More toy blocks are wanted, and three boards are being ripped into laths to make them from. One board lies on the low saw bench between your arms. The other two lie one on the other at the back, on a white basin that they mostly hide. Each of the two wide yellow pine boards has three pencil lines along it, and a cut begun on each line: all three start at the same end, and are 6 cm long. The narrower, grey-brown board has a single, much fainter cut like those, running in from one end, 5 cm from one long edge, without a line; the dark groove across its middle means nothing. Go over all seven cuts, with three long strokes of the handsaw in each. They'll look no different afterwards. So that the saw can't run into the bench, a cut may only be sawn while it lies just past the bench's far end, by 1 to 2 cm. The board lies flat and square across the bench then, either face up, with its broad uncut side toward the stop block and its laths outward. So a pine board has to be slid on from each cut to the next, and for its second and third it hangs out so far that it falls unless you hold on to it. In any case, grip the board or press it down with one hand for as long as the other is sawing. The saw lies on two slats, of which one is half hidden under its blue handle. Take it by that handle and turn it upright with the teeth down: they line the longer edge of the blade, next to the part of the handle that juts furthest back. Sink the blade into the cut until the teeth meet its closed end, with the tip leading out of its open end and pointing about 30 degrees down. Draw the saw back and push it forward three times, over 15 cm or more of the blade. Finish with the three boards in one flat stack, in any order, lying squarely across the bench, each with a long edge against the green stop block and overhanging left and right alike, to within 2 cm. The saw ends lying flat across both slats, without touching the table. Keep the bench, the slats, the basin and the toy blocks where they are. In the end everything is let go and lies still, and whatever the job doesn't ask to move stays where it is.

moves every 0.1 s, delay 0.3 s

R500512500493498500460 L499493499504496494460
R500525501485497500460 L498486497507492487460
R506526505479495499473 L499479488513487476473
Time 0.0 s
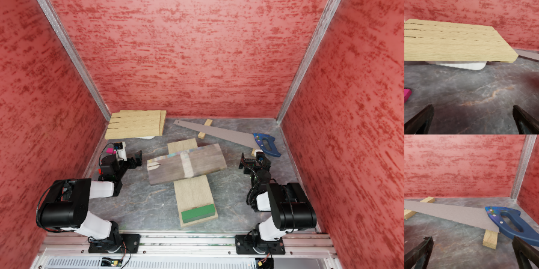C550 R563686372505509599600499495090 L408694381510529595599486494091

R511520511477494499493 L502471481519483467493
R518514516474494499500 L504466472524478459500
R520517516470493499500 L503461467527475454500
R522524514466493499500 L502472463522472454500
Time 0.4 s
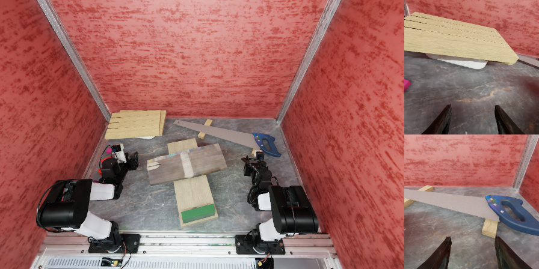C550 R565691373504522597600499496047 L408695378507527596596473501047

R522527511464493499500 L501486461516471454500
R521529509462493500500 L500487460513469454500
R521531507461493500500 L498485459511467455500
R522529505461493500500 L497470459520466449500
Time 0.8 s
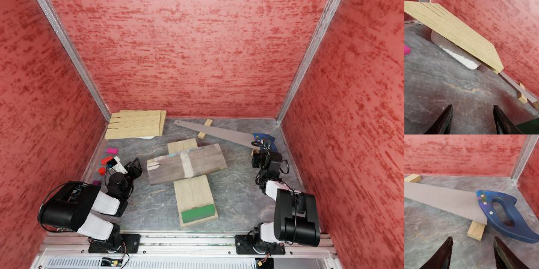C550 R575690381504542591600496497045 L414694366496516599578439513045

R522527503462494500500 L495467457526466444500
R522525501462494501500 L493484459522469452500
R522523500462494501500 L493490463521472460500
R523521499462495501500 L496495474514480475500
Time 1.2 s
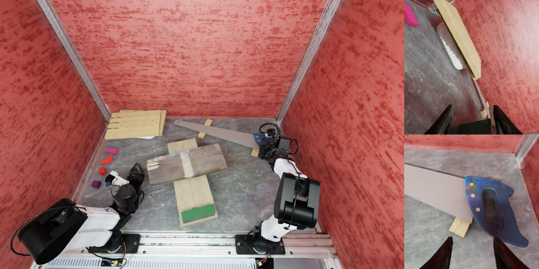C550 R585694388502568573600495502045 L422686354482505598536407512045

R524520497462495501500 L501497484510489485500
R521518496465496501500 L498493491507493489500
R519516495468496502500 L499494496505496492500
R514512498477497501500 L499494498503497495500
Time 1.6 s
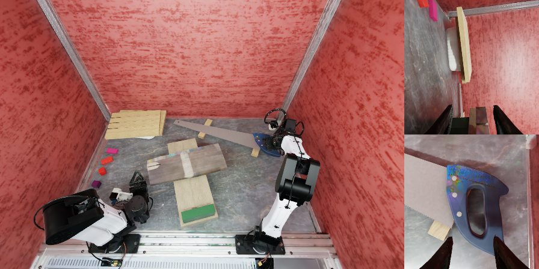C550 R594697397501587550600496507045 L425686344466501594507400504045

R511508502486498501500 L500496499502498497500
R504507494490498501500 L501498500
R500506491492499501500 L502498500
R499506489493499501500 L502499501
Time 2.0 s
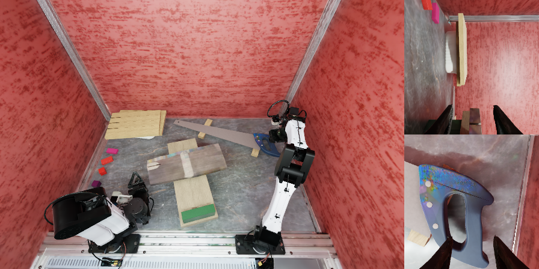C550 R602698404501595531599496509045 L424685342461499592500400499045

R499506492495499501500
R499506494496499501500
R500506495496499501500
R500505496497499501500
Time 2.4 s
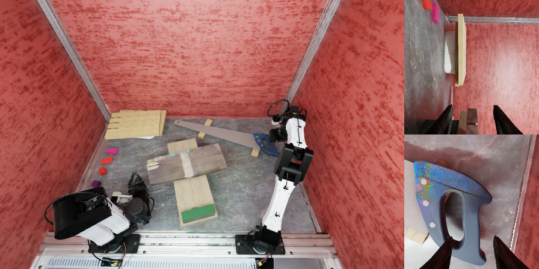C550 R603699404501596527599496510045 L424684342461499592498400498045

R500504497
R500502498
hold
hold
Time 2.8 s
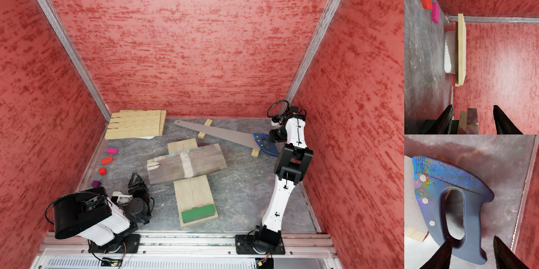C550 R603700403500597524599497511045 L425684342461499592498400498045

hold
hold
R501504504 L508502501499506502500
R502508508502500500500 L516504502498511503500
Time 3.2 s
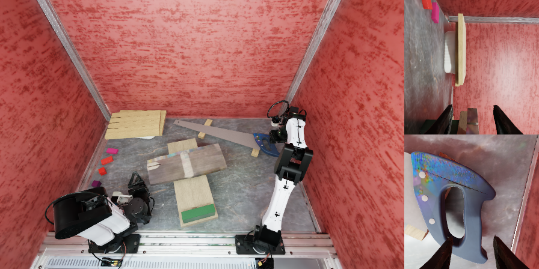C550 R603700402500597523599498511045 L425684342461499592498400498045

R502517511 L529505503497519503500
R502525513503500501500 L541505503496527502500
R501530513 L548500502497532500500
R500533511 L551498501498534498500
R498533509501500501500 L552498499500534499500
R497532508500500502500 L553498498501534499500
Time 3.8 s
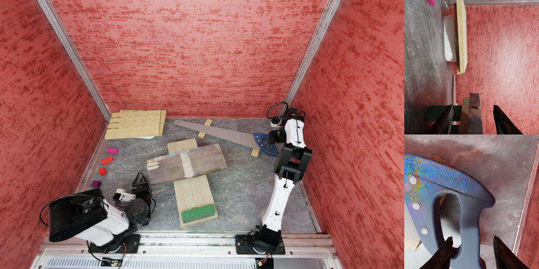C550 R604705405500597524599497511045 L432685343476500597500400500045

R496525506 L548497497502532499500
R494520504 L543494496504529497500
R494511502 L535494495503523497500
R494504501500500502500 L528495494503519497500
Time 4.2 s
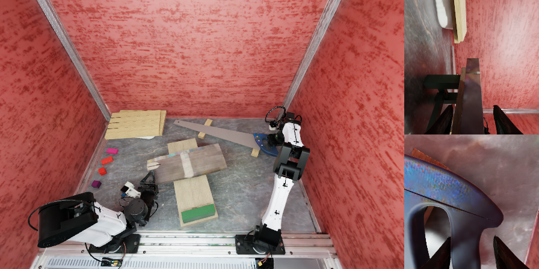C550 R605714406500597524599498511045 L445684344507501600500400501045

R494501501500501502460 L523492493503516496500
R494501501500500502460 L521493493503514497500
R496500501500501500473 L515494494502510498500
R497500501500500500472 L511495496501508498500
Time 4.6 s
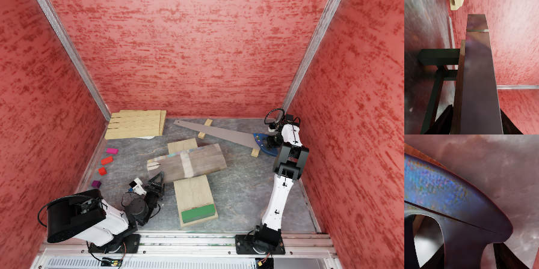C550 R604717406499597523599498511036 L455686343529501596501400501045

R497500501500500500472 L505494498501505497500
R497500500 L500493500501502497500
R497500500 L498492500501501497460
L498493500501500497460
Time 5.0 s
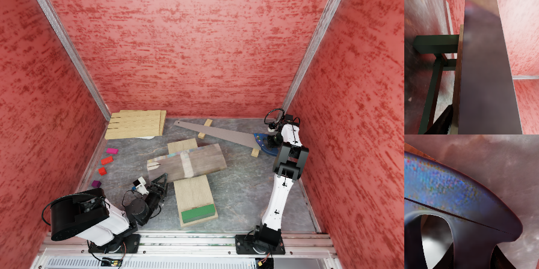C550 R604717407498597523599499511028 L459686341538501593502400501045

L499495500501501498476
L499499500500501499481
L499499500500501499481
L499498499500501499481
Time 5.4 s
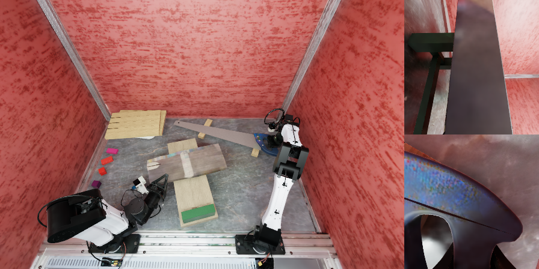C550 R604717407498597523599499511028 L459684341538500592500400500019

hold
hold
hold
hold
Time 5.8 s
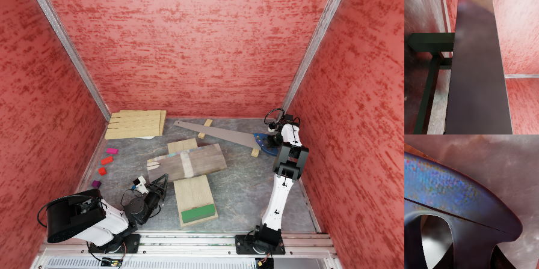C550 R604717407498597523599499511028 L459684342539500592500400500019

hold
hold
hold
hold
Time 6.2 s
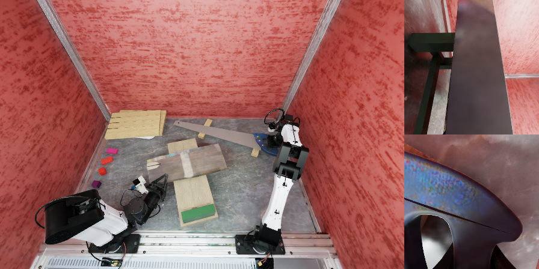C550 R604717407498597524599499511028 L459684341539500592500400500019

R494491506504500505490
R489481512509499510490
R486474515512498513490
R482467519515498516490
R482454522521497519490
R483440526527496522490
R488419532537497519490
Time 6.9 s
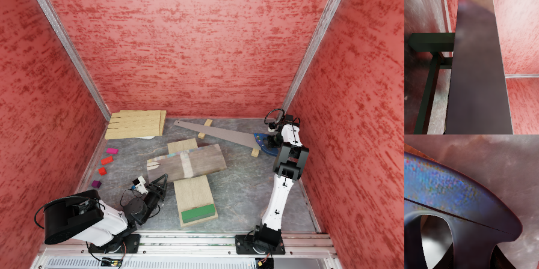C550 R604718407497597524599500511028 L459684341539500592500400500019

R495398537546498514490
R500379537554501507490
R501368537560502501490
R499363535564503497490
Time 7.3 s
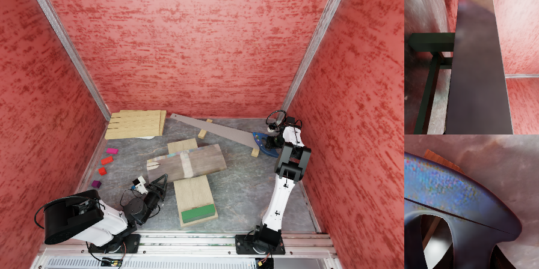C550 R601717407487594532599510511028 L459684341539500592500400500019

R499362533566503494490
R500361531567502492490 L502488501503500494490
R501358527567502490490 L503476501506501489490
R493359523563499489490 L504478503505502490490
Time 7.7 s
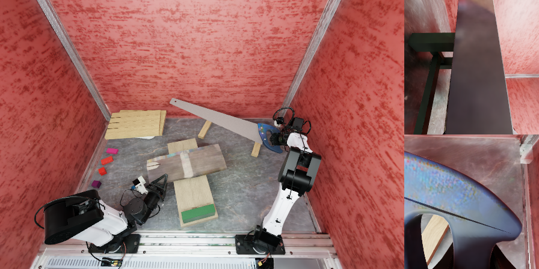C550 R601697407494577563600502507028 L459684341539500592500400500019

R485360518559497487490 L505479505505503491490
R468363516551492486490 L505478513506504491490
R456368514545489485490 L504477520506505491490
R448369511541486485490 L501475528507504491490
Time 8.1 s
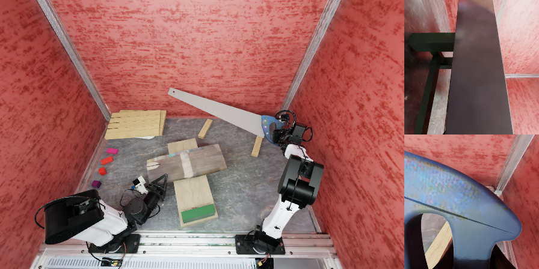C550 R602681409504548588600491501028 L459684342539500592500400500019

R447372507538486484490 L500473534507503491490
R448373504537486484490 L498471537508502492490
R448371504537486484490 L497470539509501492490
R448365503538486484490 L496468539510501492490
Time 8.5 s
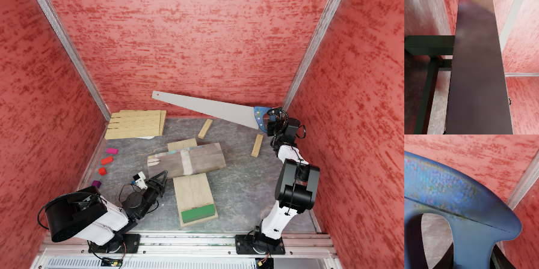C550 R589664414498526597597478508028 L458684347543500590499400501019

R447361501540485485490 L496465539512501492490
R446361497539485485490 L494463539513500492490
R446365494538485486490 L493460539514499492490
R446375494535484485490 L493459537515499492490
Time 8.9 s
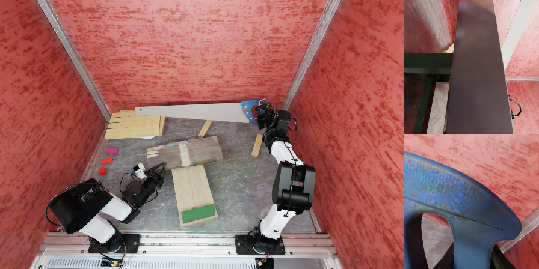C550 R572650418487515598591462518028 L455684358543501590499400501019

R446390496531484485490 L492458535515498492490
R452409499526486487490 L494457528515498492490
R457428503521488488490 L494456522515498492490
R471447503516492492490 L497457515516498492490
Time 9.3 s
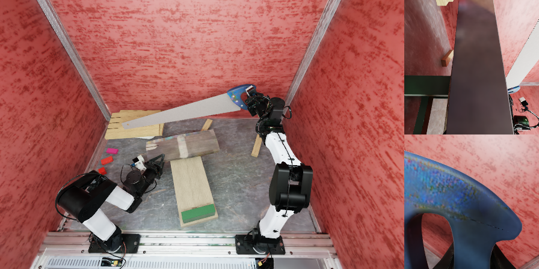C550 R555626421471498596579442522028 L452684369542501591499400501019

R483456502513495495490 L499457511516499492490
R494457497512497499490 L501478509509499496490
R500452493513499501490 L500499507502499501490
R501447490514499503490 L500499507
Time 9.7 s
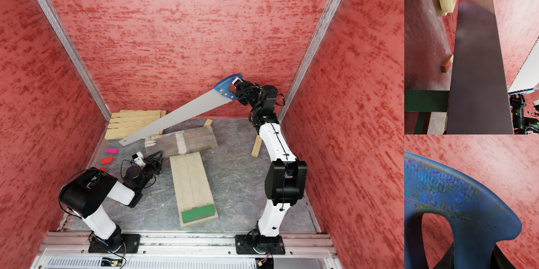C550 R540617425457494590566429526028 L450685374540501592499400502019

R501443489515499504490 L500498507
R501442489516499505490 L500497507
R501441489516499505490 L500497507
R502446490515499505490 L500497507
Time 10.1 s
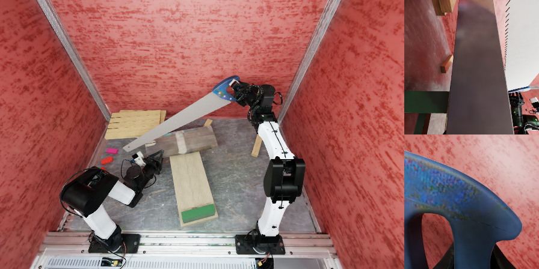C550 R539620426456498590562427529028 L450685374540500592499400501019

R502455491513499505490 L500497507
R502468492510499504490 L499497505
R501481494506500503490 L499497503
R501490496503501501490 L499497502
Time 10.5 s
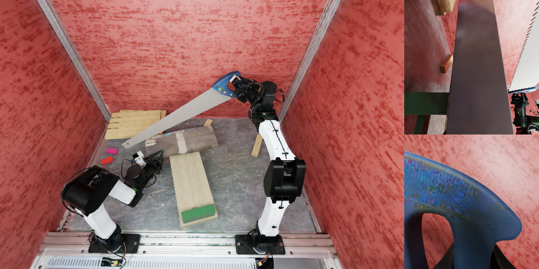C550 R539612426455491589563426525028 L450685375540500591499400501019

R502493497 L499498501
R503496498 L499498501
R502496498 L499498501
R502496498 L499498501
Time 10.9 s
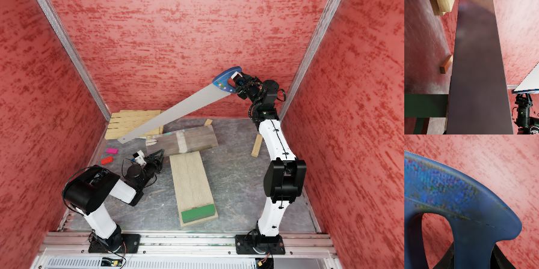C550 R538607425454485588565427521028 L451685375541500591499400500019

R502497498 L499498501
R502497498 L499498500
R501497498 L499498500
R501500499 L499498500
R501502501 L499498500
R500504502
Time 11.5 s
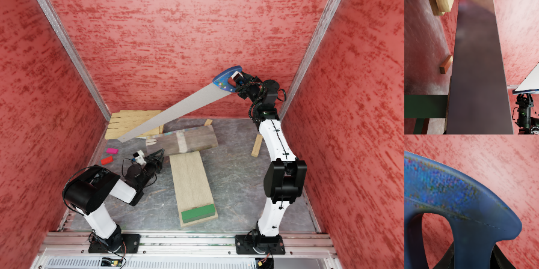C550 R538606424455484588565427520028 L451685376541500591500400500019

R500505502 L499498500
R500505502 L499498500
R501505502500500498490 L500499500
R501505501500500497490 L500500500
R502505500501501495490
R503504499501501494490
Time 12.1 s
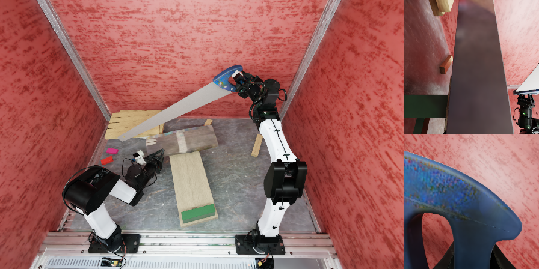C550 R539605424455483588565427519028 L451685376541500591500400500019

R504504498501501494490
R504503498500501495490
R504502499500500496490
R503501500501499496490
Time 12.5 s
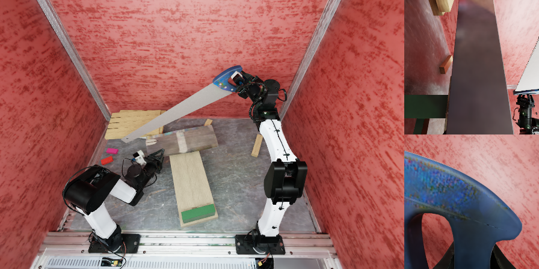C550 R539605424456484588562424518028 L451685376541500591500400500019

R503498501502499495490
R502496501503499494490
R500495501503499494490
R498495501504499495490
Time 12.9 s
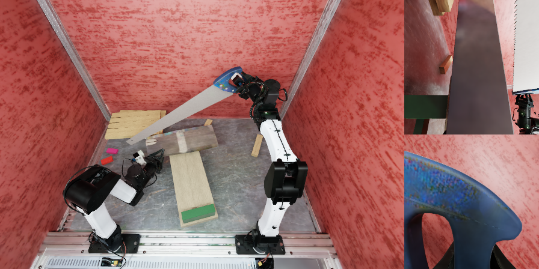C550 R540606424456486589560421517028 L451685376541500591499400500019

R492500498504499496490
R487504496504500496490
R479509491505501497490
R472513486505501497490
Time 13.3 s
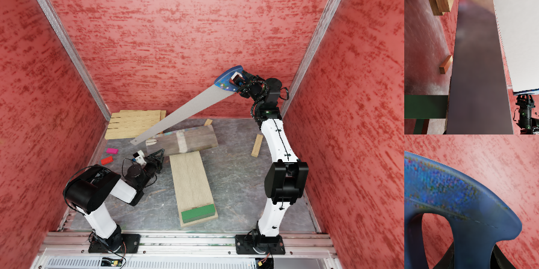C550 R540605424456486589557419515028 L451685376541500591499400500019

R466514482505500497490
R465514481506500497490
R466513480506500497490
R467514481506501498490
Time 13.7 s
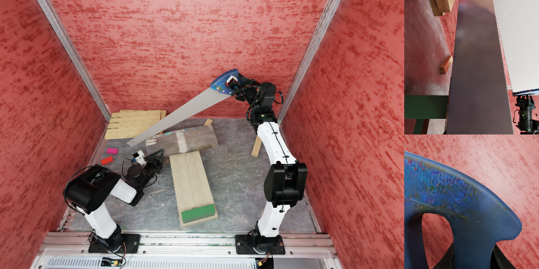C550 R535608421457486589558420515028 L451685376540500592499400500019

R467514481506501498490
R466515482506500498490
R468516485505500496490
R471517487504499495490
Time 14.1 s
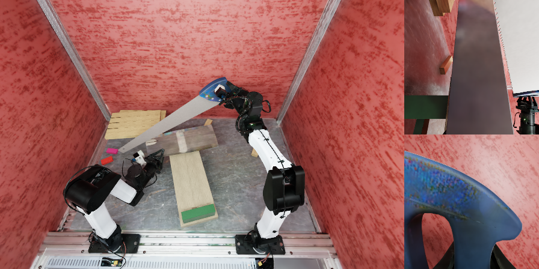C550 R523614415457485589558420514028 L451685376540500592499400500019

R477516495503499495490
R482511500503499496490
R486506504502498498490
R489507507
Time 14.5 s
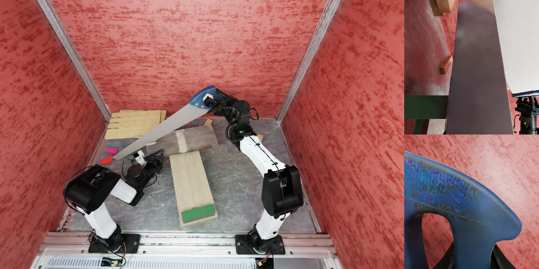C550 R513621411456487589555418515028 L451685376540500592499400500019

R491507508
R492506508
R492504507
R492504506
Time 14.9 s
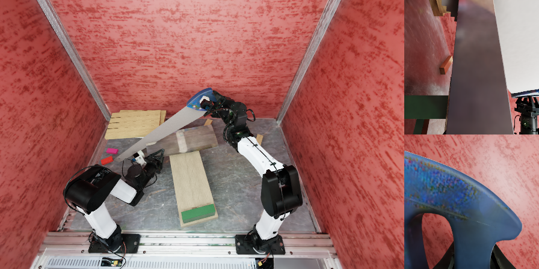C550 R511622411456488589553417515028 L451685376540500592499400500019

R492504506
R493504506
R494503505
R496501503
R498499501
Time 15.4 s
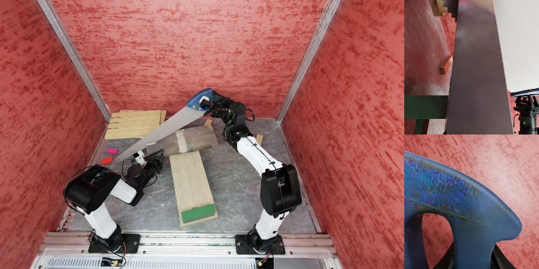C550 R510623412456488589553417515028 L451685376540500592499400500019

hold
hold
hold
hold
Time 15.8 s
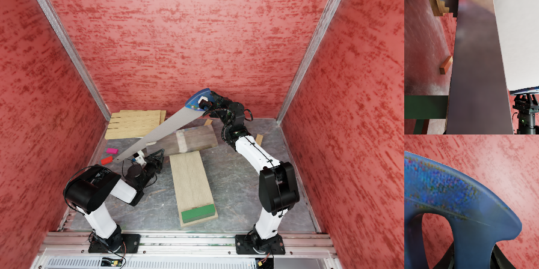C550 R508624412454487588553417516028 L451685376540500592499400500019

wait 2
R502501501
R508500506497498498490
R514500512495494497490
R538489518492493498490
R564483522489494499490
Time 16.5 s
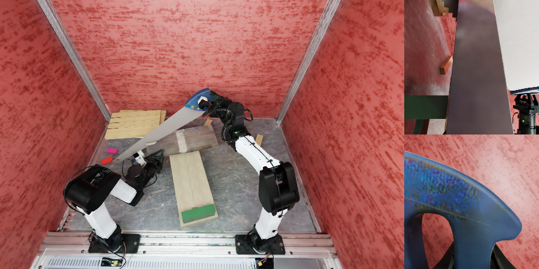C550 R508623412454486588553417515028 L451685376540500592499400500019

R584475523489497500490
R603460524494503500490 L497503500497500498490
R610448522503511499490 L493506499495499496490
R615436520514520498490 L488509499493496494490
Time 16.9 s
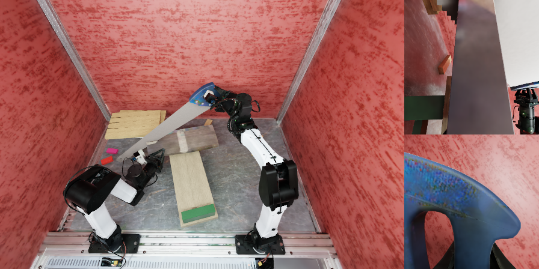C550 R513620417445493583551418527028 L452683376542498591502400496019

R600436513522528497490 L482513499492494495490
R587439509528535496490 L478515499491492496490
R559451502531537496490 L476517499491491495490
R534462494533538497490 L476516500491491495490
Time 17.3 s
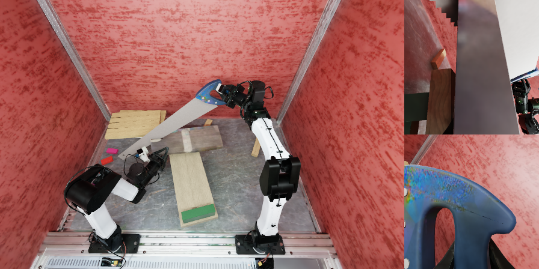C550 R519621420430506572546427551027 L457680376548495587503400492020

R507469489533537496490 L477510502493491494490
R481481488529532497490 L480507503496491497490
R476495493520525498490 L487505501497494498490
R481509500511520499490 L497502499
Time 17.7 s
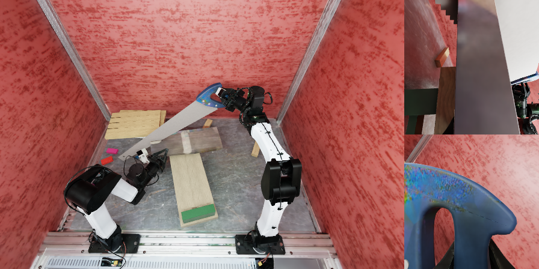C550 R518623417435501576549424543027 L455683375547498588501400497020

R512503510504517499490 L504500498
R538497519500514499490 L505500498
R569485528498512500490 L505500498
R593473534496511500490 L505500498
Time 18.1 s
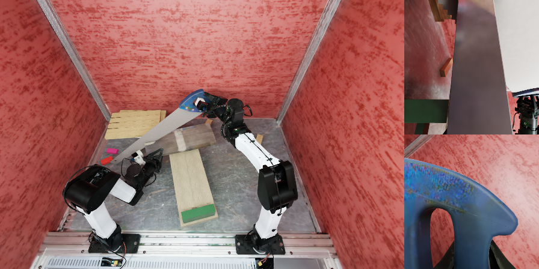C550 R500624410439492579547417528028 L449685377538500592499400500019

R612460536497512500490 L504500498
R617456535498514500490 L504500498
R598461527500515499490 L503500498
R578469521502515499490 L503500498
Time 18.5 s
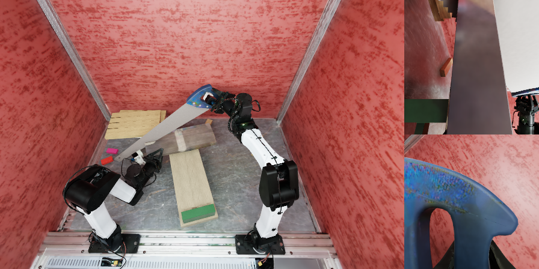C550 R513619415440493580549418530028 L449685376539500592499400500019

R542487510504515500490 L502500499
R516499504506516500490 L502501499
R484515495506517501490 L502501499
R462524487507519501490 L502500499
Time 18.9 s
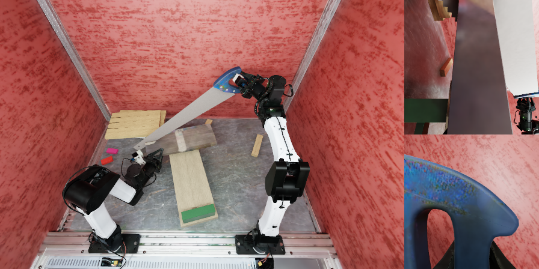C550 R539605422445490583551417524028 L449684376539500592500400500019

R439528479508515499490
R431527475508511499490
R449524481506509498490
R465522486502506499490
